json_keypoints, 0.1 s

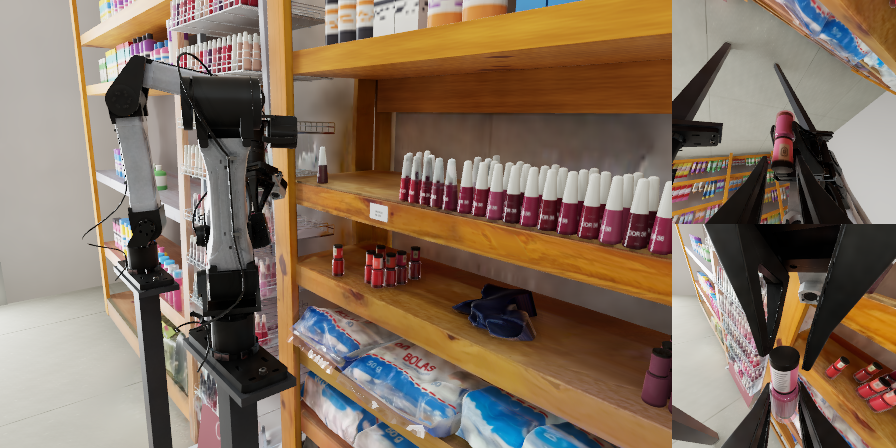R 180 39 126, 68 69 -24, 73 -63 25, 28. L 185 60 173, -22 -36 -91, 42 -87 24, 31. Camera -273 -844 379, 59 78 -23, 80 -60 0
{"right": {"points": [97.7, -44.1, 154.6, 162.1, 53.9, 119.8, 197.0, 23.7, 131.9]}, "left": {"points": [211.6, 103.5, 282.0, 195.9, 38.0, 179.4, 174.5, 82.8, 166.9]}}

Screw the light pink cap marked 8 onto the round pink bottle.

{"right": {"points": [97.8, -44.1, 156.6, 169.4, 48.7, 125.5, 194.4, 25.6, 134.1]}, "left": {"points": [207.3, 104.1, 283.9, 191.4, 35.0, 183.9, 169.8, 78.3, 170.1]}}
